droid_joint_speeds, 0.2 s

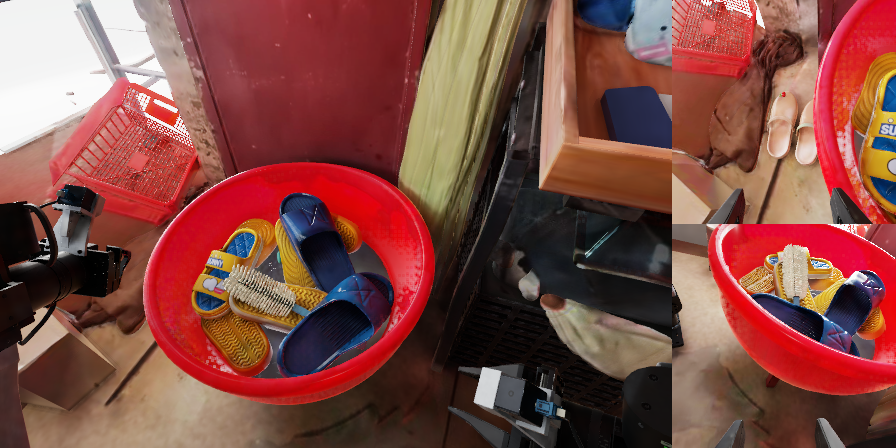R joints 49 49 102 -78 -7 -21, 94 -170 443, 50 75 -43, 87 -42 27, 43. L joints 9 85 134 -86 2 17, 304 351 458, 80 9 -60, -5 -98 -21, 54. Camera -41 -33 874, 69 3 -72, 0 -100 -3

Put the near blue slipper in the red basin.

[0.00, 0.00, 0.00, 0.00, 0.00, 0.00, 0.54, 0.88, 0.12, 0.04, 0.10, 0.70, 0.00, 0.42]
